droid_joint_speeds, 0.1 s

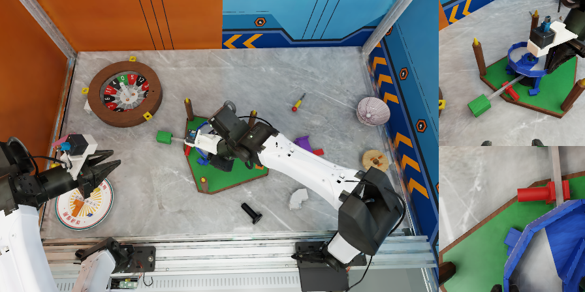R joints 45 106 80 -39 -15 -24, 279 37 108, 11 47 -88, 96 -28 -3, 4. L joints 28 60 61 -74 62 69, 226 260 271, 55 -71 -45, -79 -61 1, 27. Camera 33 21 837, 36 -1 -93, -3 -100 0

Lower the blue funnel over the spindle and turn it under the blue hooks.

[-0.04, -0.01, -0.01, -0.03, -0.08, -0.19, 1.00, 0.00, 0.00, 0.00, 0.00, 0.00, 0.00, 0.72]
